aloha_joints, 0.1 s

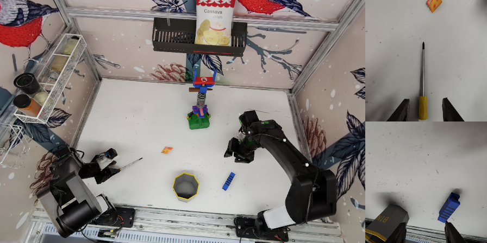R joints 16 90 68 -65 -19 30, 252 -177 117, -7 33 -94, -25 -92 -30, 44. L joints 42 74 31 -52 44 97, 188 317 65, 40 -55 -73, -80 -59 1, 37. Camera -92 14 935, 53 3 -85, 8 -100 1
[0.738, 1.283, 0.538, -0.911, 0.765, 1.694, 0.42, 0.288, 1.572, 1.181, -1.134, -0.332, 0.525, 0.49]

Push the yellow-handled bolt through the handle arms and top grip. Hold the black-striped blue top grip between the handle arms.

[0.743, 1.287, 0.539, -0.909, 0.778, 1.696, 0.42, 0.295, 1.629, 1.148, -1.213, -0.302, 0.636, 0.49]
